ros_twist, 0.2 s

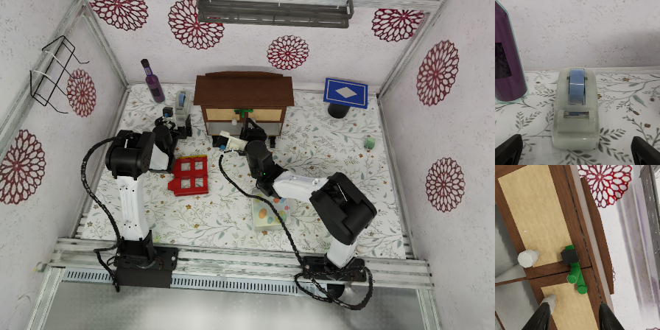R 409 2 195, 96 27 -10, 18 -29 94, 41. L 543 289 45, 99 -3 -14, -3 -100 0, 91. Camera -122 -21 935, 46 1 -89, 5 -100 1

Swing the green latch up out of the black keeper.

right_twist: {linear: {x: 0.000, y: -0.001, z: -0.002}, angular: {x: 0.00, y: 0.00, z: 0.00}}
right_gripper: {position: 0.040}
left_twist: {linear: {x: 0.000, y: 0.000, z: 0.000}, angular: {x: 0.00, y: 0.00, z: 0.00}}
left_gripper: {position: 0.092}
